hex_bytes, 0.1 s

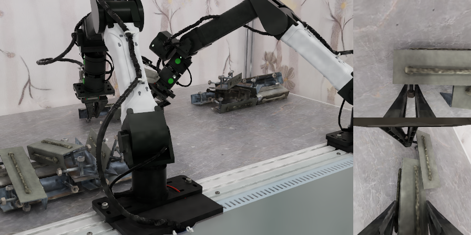R -97 363 1257, -64 76 -10, -36 -18 92, 56. L -239 367 1191, -14 95 28, 90 1 44, 14. Camera 401, 0 30 95, 100 0 0

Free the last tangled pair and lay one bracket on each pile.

8027DF7C4800800800D7A7F08237CF7F7801800FFF
